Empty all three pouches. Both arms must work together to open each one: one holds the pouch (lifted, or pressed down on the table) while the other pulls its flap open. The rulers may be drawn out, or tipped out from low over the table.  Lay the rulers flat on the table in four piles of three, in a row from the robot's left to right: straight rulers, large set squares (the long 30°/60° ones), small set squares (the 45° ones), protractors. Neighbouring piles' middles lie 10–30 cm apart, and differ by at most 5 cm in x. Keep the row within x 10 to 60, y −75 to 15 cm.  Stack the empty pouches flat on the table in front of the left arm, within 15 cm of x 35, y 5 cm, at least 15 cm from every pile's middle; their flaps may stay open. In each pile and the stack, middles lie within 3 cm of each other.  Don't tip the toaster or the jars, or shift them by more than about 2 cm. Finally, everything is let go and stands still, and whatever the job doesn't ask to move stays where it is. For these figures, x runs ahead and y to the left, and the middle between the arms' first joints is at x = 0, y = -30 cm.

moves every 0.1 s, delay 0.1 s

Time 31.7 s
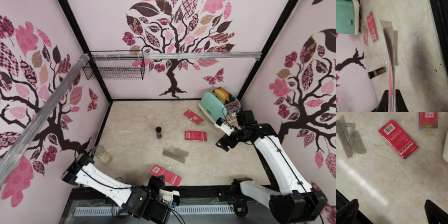C550 R570672344470589534576501565091 L490684296539561569472579446009

L490484510515494496500
L491491512509495498500
L493495509506497501500
L494498507505498502500
L495499506504498503500
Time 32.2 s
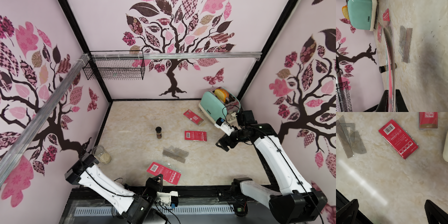C550 R570672344470589534576501565091 L488678297540547578481588457009

L496500505504499503500
L497501503503499503500
L498501502
L498501502
hold
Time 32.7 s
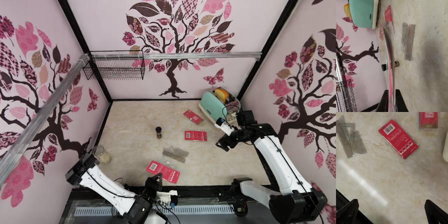C550 R570672344470589534576501565091 L487678298539545580479589460009

hold
hold
hold
L494504506499497501500
L488507512498494503500
L478511522497488506500
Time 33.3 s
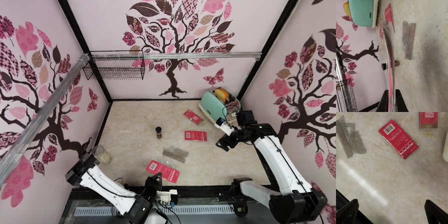C550 R570672344470589534576501565091 L487678299537545582480589460009

L471515527496485508500
L473515522496487508500
L472517521495488510500
L471518522494487510500
L474517519493488509500
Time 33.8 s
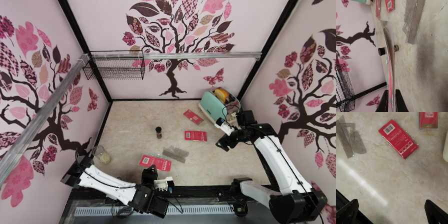C550 R570672344470589534576501565091 L478680309519547586483588456009

L476517518493487505500
L478518518494485501500
L476520521495482498500
L477520521495481496500
L479519521496481494500
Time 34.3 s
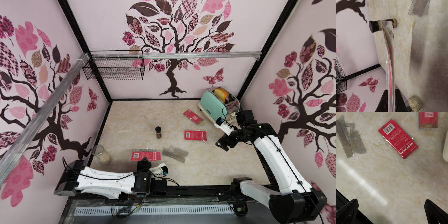C550 R570672344470589534576501565091 L465685320494550587490586450009

L481518522496481493500
L481519523497481493500
L482519525498481494500
L483519526499482495500
L483519528501482496500
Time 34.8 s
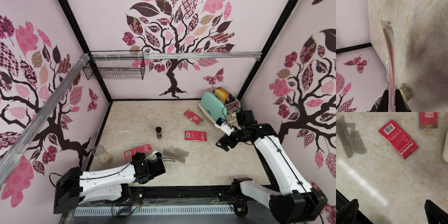C550 R570672344470589534576501565091 L451690332465551579513586450009

L484520528502482496500
L485519529503482496500
L488519528504484496500
L489519527505486496500
L492522525505493496500
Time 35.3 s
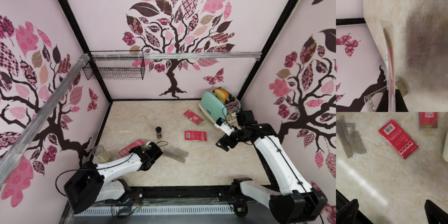C550 R570672344470589534576501565091 L441697340445551566526586456009

L493525524505498496500
L496528521504502497500
L500529520503503497500
L506523518504504496500
L509517514504504495500
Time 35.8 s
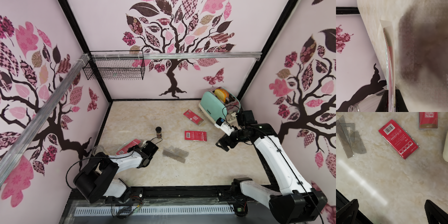C550 R570672344470589534576501565091 L434709346438549561529587459009

L511513511504504495500
L509513509503503495500
L508511506502503496500
L507508505501502496500
L507507503501502496516
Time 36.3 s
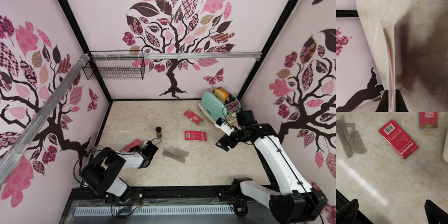C550 R570672344470589534576501565091 L435713348440548563529587461009

L508508502500502497516
L509510500500502497511
L509511499501502496500
L509510499502502496500
L510510499502502496500
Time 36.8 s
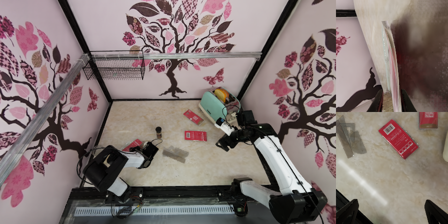C550 R570672344470589534576501565091 L435715348439549563529587460024

L509508500502501496500
L507506501502501496500
L511503497502501496500
L516501492502501497500
L519500487501501497500
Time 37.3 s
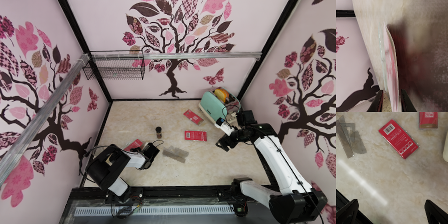C550 R570672344470589534576501565091 L436717347440549563530587461024

L519499486
L516498484
L514499483
R491507498499497498494 L510491486
R482513497498494495494 L506484489
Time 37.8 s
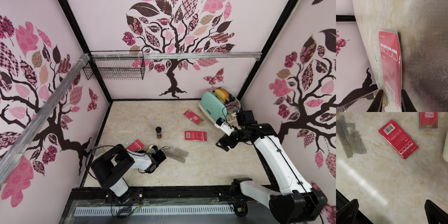C550 R570672344470589534576501565090 L444716342443550565531587461024

R472522495497491492488 L503474493
R469530495496491490488 L503468495
R470535496495492488488 L503465495
R471534498496493488488 L501474497501499496540
R471533499497493488488 L498483498501497493540
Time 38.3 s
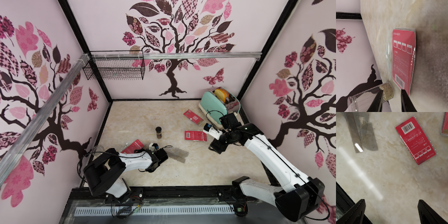C550 R558677340472593526564498577072 L446706340442549565533587464024

R471533499498494488488 L497489500502495490540
R471533498497495488489 L498493502503494487529
R470533498497496489493 L500495504503493484519
R471532498497497490500 L502496505504494482505
R469530498497498491500 L503497507504494481500
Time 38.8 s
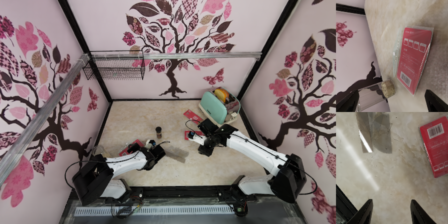C550 R543691337484597515550495586052 L443700341442551564544585471092

R467527499497499492500 L505498509505494480500
R465525500497500493500 L505499509505495480500
R464525500496501493500 L506499510505495480500
R465526498496501493500 L506498511505496480500
R465527496496500492500 L506499511505496481500
